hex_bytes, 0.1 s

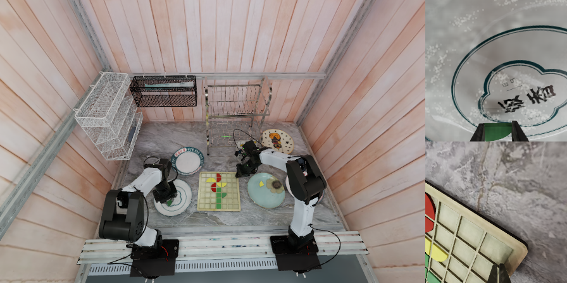R 147 873 447, -45 89 -3, 83 44 34, 2. L -209 858 303, 7 99 -14, 88 1 48, 23. Camera 892, 1 78 62, 100 -1 0

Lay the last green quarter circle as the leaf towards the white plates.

8027FA803800800800FCD7CD89B7CE800816983DD6
